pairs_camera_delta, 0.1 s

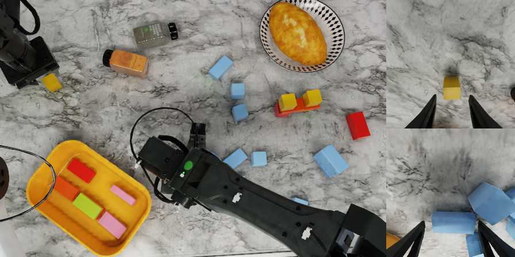R -1 113 725, -1 15 99, 100 9 0, 79. L -342 -124 752, 1 19 98, 85 -52 9, 49. Camera 749, 0 -25 -97

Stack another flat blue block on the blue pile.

R: position x=+4 y=+0 z=+12 rotation rx=+0.8 ry=+2.3 rz=-0.1 grip=-1 | L: position x=+0 y=+0 z=+0 rotation rx=+0.1 ry=+0.0 rz=+0.0 grip=-1
